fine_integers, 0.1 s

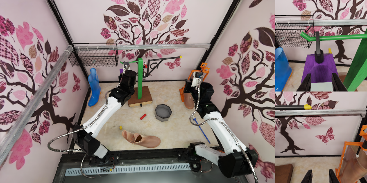R 386 -286 381, 99 -2 -11, -2 -100 0, 24. L 422 135 426, 98 12 -18, 12 -99 -3, 35. Camera -137 84 911, 64 -3 -77, -4 -100 0
38588,-28644,38084,23299,-306,20867,2366,42231,13488,42583,-23379,-1091,-19376,3520

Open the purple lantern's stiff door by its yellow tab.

38588,-28660,38084,23293,-316,20862,2364,42838,13541,43163,-23175,-1582,-19555,3610
